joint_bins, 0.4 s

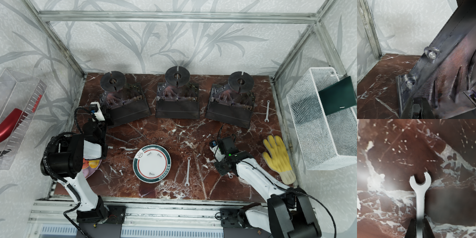R joints 20 83 36 -34 2 -14, 227 -228 14, 17 2 -99, 55 -83 8, 8. L joints 7 118 37 75 -1 0, 474 360 98, 99 11 -13, 12 -99 1, 10. Camera 28 -32 927, 43 2 -90, 3 -100 -1

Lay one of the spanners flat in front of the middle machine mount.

128 128 128 128 128 128 0 128 134 129 133 128 128 0
